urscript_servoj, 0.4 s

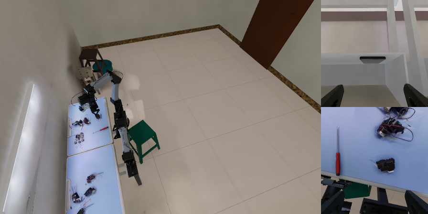R joints 27 73 64 -72 2 11, 209 -211 318, 16 4 -99, 26 -97 0, 92. L joints -94 141 75 -30 -51 83, 106 -61 68, 78 1 -63, -1 100 0, 91. Camera -94 800 1466, -20 -59 -79, -95 32 0
servoj([0.4669, 1.2711, 1.1224, -1.2641, 0.0326, 0.1987]) # right
rq_move(2) # right
servoj([-1.6351, 2.4608, 1.3103, -0.5177, -0.8875, 1.4507]) # left
rq_move(2) # left

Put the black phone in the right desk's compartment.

halt
